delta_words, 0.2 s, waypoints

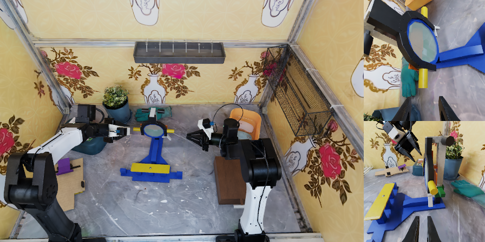R 45 752 545, -98 9 18, 18 2 98, 10. L -237 731 562, 72 55 43, -4 65 -76, 36. Camera 902, 1 76 65, 100 -1 0

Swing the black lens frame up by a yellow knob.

R left 18 up 20 near 9 tipaway 1 cw 1 tipleft 1 close 10 L down 3 near 1 tipaway 0 open 1
